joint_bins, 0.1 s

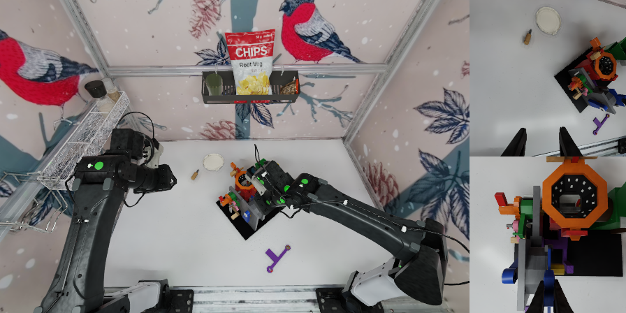R joints 48 91 80 -49 5 8, 280 -24 174, 38 31 -87, 61 -79 -1, 10. L joints 0 75 94 -80 13 -8, 281 267 294, 45 -23 -86, 0 -97 26, 32. Camera -51 62 798, 65 0 -76, -1 -100 -1

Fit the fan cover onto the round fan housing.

128 128 126 130 128 128 22 128 128 128 128 128 128 93
